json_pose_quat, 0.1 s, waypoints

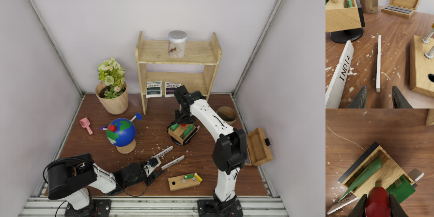R 383 -153 153, 24 0 -97, 3 -100 0, 30. L 168 -24 44, 43 -80 -42, -88 -48 0, 39. Camera -125 -42 883, 64 0 -77, 0 -100 0
{"right": {"position": [0.383, -0.153, 0.153], "rotation": [0.000, -0.993, -0.013, -0.120], "gripper": 0.030}, "left": {"position": [0.168, -0.024, 0.044], "rotation": [0.278, 0.724, -0.430, 0.463], "gripper": 0.039}}

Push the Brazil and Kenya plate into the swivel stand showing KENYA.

{"right": {"position": [0.383, -0.153, 0.149], "rotation": [-0.004, -0.994, -0.015, -0.107], "gripper": 0.014}, "left": {"position": [0.181, -0.041, 0.030], "rotation": [0.278, 0.723, -0.433, 0.461], "gripper": 0.040}}
